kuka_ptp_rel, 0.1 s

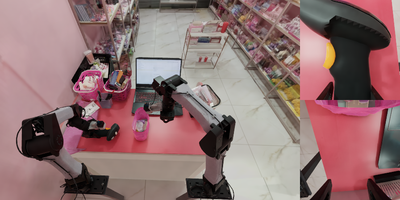R joints 37 111 115 -93 0 -51, 291 -95 199, 3 2 -100, 100 -5 3, 54. L joints 18 100 58 -58 31 112, 265 304 42, 2 -53 -85, -100 2 -3, 51. Camera -96 -34 804, 64 3 -77, 3 -100 -2

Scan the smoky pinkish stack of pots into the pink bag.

R: GRIP(52.5)
L: PTP_REL {A1 -0.08, A2 0.06, A3 -0.15, A4 0.15, A5 -0.08, A6 -0.17}
L: GRIP(46.1)
